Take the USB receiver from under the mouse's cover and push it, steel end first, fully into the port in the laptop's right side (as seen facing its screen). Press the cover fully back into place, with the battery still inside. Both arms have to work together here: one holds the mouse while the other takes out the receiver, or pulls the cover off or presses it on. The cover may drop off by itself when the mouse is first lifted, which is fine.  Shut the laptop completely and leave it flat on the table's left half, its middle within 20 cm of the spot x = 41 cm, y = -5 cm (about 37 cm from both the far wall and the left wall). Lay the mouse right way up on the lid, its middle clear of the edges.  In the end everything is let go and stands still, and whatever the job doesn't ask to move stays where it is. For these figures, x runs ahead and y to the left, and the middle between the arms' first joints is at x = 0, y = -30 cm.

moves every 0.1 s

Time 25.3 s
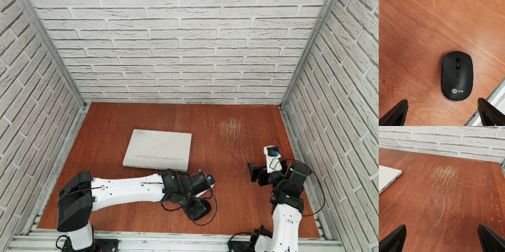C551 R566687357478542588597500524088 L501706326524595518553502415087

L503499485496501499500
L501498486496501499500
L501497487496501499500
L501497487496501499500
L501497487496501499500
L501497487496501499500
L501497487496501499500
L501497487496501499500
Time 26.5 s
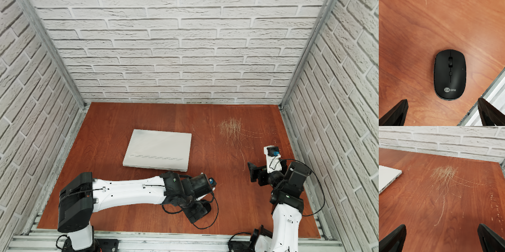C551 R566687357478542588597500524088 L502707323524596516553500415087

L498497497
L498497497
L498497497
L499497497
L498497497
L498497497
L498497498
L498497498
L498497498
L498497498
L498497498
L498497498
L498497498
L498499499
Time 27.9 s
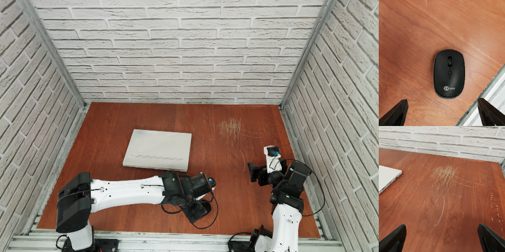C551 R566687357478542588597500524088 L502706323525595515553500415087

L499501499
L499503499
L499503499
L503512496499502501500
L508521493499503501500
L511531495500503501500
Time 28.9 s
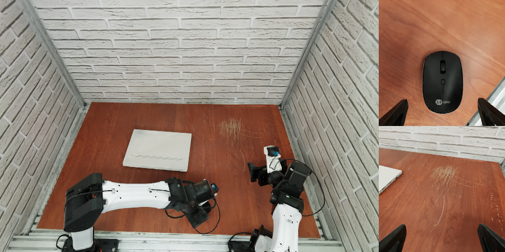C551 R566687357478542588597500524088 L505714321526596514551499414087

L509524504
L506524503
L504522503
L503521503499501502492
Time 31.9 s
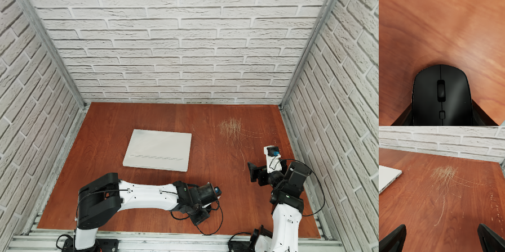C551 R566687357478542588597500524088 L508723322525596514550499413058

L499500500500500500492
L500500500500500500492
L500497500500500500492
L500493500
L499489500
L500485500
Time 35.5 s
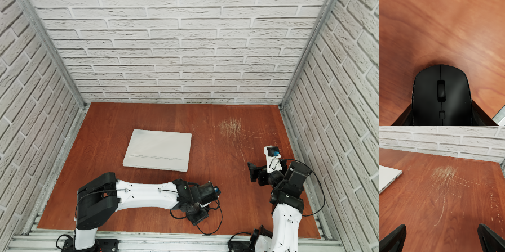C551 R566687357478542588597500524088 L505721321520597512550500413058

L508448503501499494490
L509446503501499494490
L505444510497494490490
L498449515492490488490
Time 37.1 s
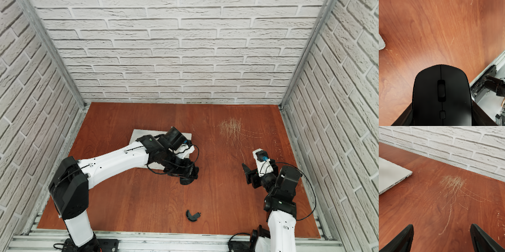C551 R557688357469532590591484538067 L498695346557582492576445466058

R471492502519484485488 L501463516485485480490
R472490502520484485492 L502462517485485480490
R471491501520484485488 L501462518486484480490
R471493500520484485491 L501462517486484480490
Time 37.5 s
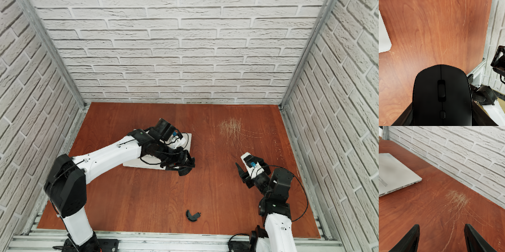C551 R549685358458520588581464547052 L496690353569572492572431490058

R471493500519485486487 L501460518486485480490
R471493500520485486491 L501459519486485480490
R471491499520485486488 L501459520486485480490
R471492499521485485492 L500460519486485480490
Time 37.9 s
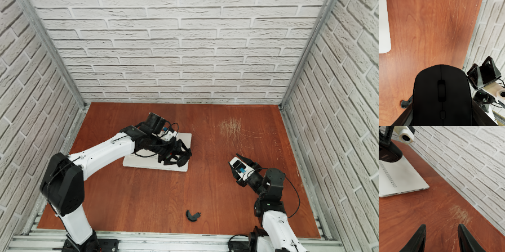C551 R540685359446513583567447552036 L494686361579562495562422514058

R468491499521485485489 L500459519487485480490
R465490500521484485493 L499458519487485480490
R461488502520486487493 L499456520488485480490
R460485505519488488500 L499456520488485480490
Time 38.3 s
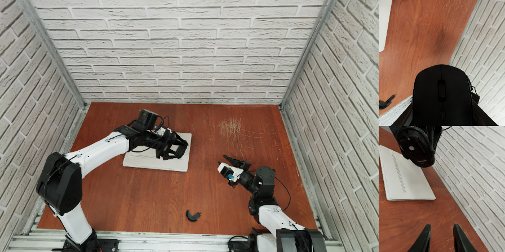C551 R528685358432509573549431554026 L492682368586551502547420537058

R471482507516493491500 L501460514493490484490
R477480511514497493500 L504465506497495487490
R481484511511499495500 L505469500501499491490
R479489511508499495500 L504472497503501492490
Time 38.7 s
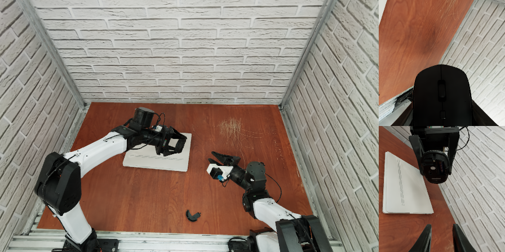C551 R518681360426505567539422549025 L492679371589545506537420547058

R487493509505501497500 L503474496504502494490
R490493509505502497500 L503475496504502494490
R491494508504502498500 L503475496504502494490
R490494508504501498500 L503475496504502494490
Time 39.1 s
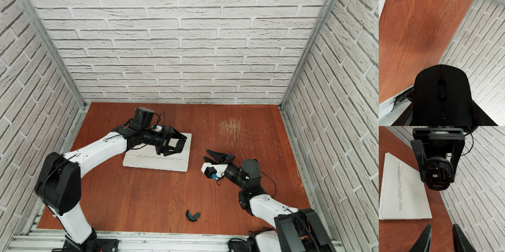C551 R514680361425505566536420547025 L492678371589545506537420547058

R491494508504501498500 L503475497505502494490
R492494507504501498500 L503475497505502495490
R492494507504501498500 L503476497505502495490
R492494506503501498500 L502476497505502495490
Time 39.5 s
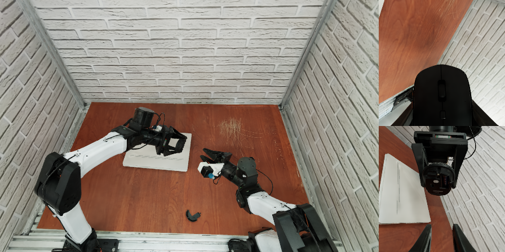C551 R511679362424505565534418546025 L492678371589544506537420547058

R493495507503501498500 L503476497505502495490
R495496506 L503476497505502495490
R498499505 L502476497505502495490
R500500504 L503476497505502495490
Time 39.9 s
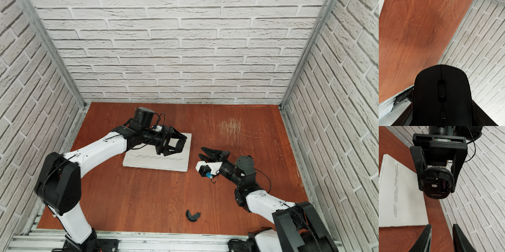C551 R510678363424504565533417544025 L492678371589544506537420547058

R500500504 L503476497505502495490
R500500504 L502476497505502495490
R500500504 L502476497505502495490
R500500504 L503476496505502495490
R500500504 L503476497505502495490
R500500503 L503476497505502495490
L502476497505502495490
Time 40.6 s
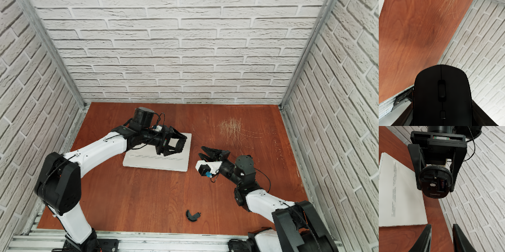C551 R510677364425504566534416543025 L492678371589544506537420547058

L503476497505502495490
L503476497505502495490
L503476496505502495490
L503476497505502495490
L503476497505502495490
L503476497505502495490
L502476497505502495490
L503476497505502495490
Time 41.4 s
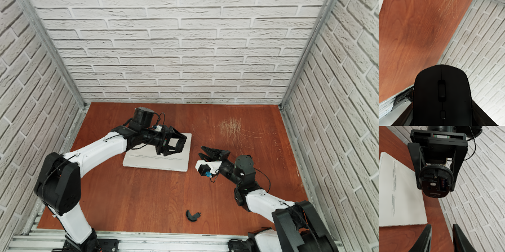C551 R510678364425504566534416543025 L492678371590544506536420547058

L503477497504502495490
L503480498504501496490
L503481498504501496490
L502481498504501496490
L502482498504501496490
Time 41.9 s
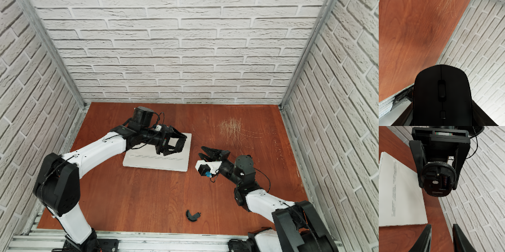C551 R510678364425504566533416543025 L492677371590543506536419546058

L502482498504501496490
L502483498503501496490
L502484498503501496490
L502484498503501496490
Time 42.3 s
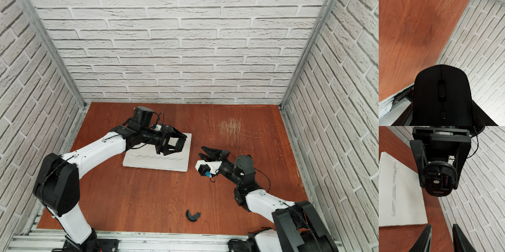C551 R510678364425504566533416543025 L492676371590543506536419546058

R490499497499500501500 L502484498503501496490
R480498495499499502500 L502484498503502497490
R474497493498499503500 L502485497503502497490
R478497496497501503500 L502485497503502497490
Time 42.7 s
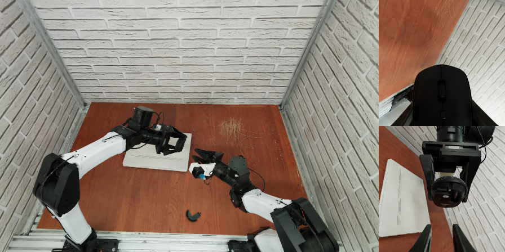C551 R502678361423505563532417545025 L492676371590543506535419546058

R486495499498503503500 L502485498503501497490
R490494502498504503500 L502485498503501497490
R492497503498504503500 L502485498503502497490
R492498503498503503500 L502485498503501497490
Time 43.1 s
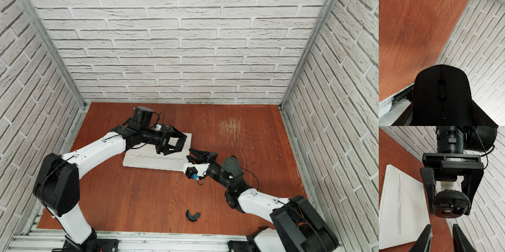C551 R498677360423504564533417546025 L492676371590543506535419546058

R493498504498502502500 L502485498503501497490
R494495504499502502500 L502485498503501497490
R495493504500502503500 L502485498503501497490
R495496503 L502485498503501497490
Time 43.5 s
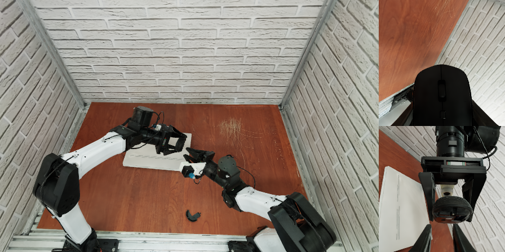C551 R495676361424504564534418545025 L492676371590542506535418546058

R495498503 L502486498503501497490
R495495503 L502488498503501497490
R497494502 L502492499
R499496502 L501496500
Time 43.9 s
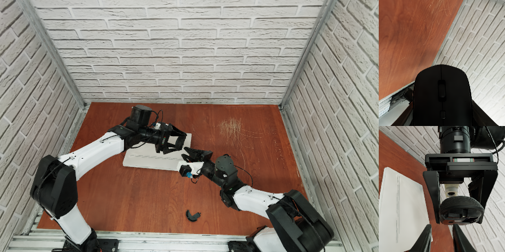C551 R493676362424504565534418545025 L492673370591540507533417544058

R501498501
R501498501
R501497501
R501497500
R501497500
R501497500
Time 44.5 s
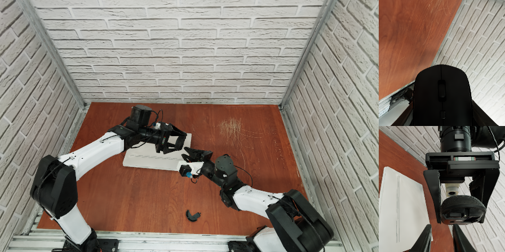C551 R493676362424505565534418545025 L492672370592540507533416544058

R501497501
R501497501
R501497500
R501497500
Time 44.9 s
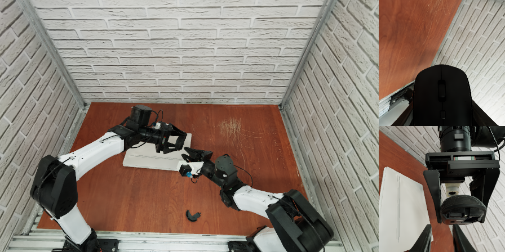C551 R493676362424505565535418546025 L492672370592540507533416543058

R501497500
R501497500
R501497500
R501497500
R500497500
R500497500
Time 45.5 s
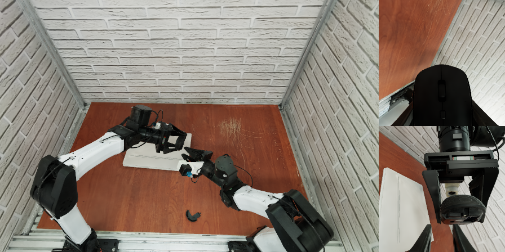C551 R493676362424504565535419546025 L492672370592540507533416543058

R500498500
hold
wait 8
R501496500
R501492499
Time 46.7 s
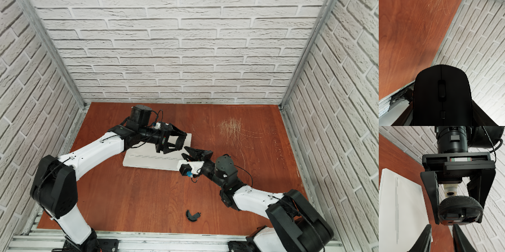C551 R493675362424503565536419546025 L492672370592540507533416543058

R501488499500499499500
R501484499
R501489499
R501497499
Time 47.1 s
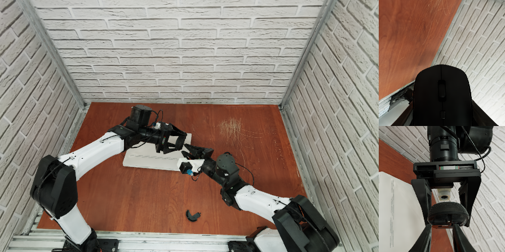C551 R494670362424501565537418544025 L492672370592540507533416543058

R501502500498499497500
R501502500
hold
R500498499
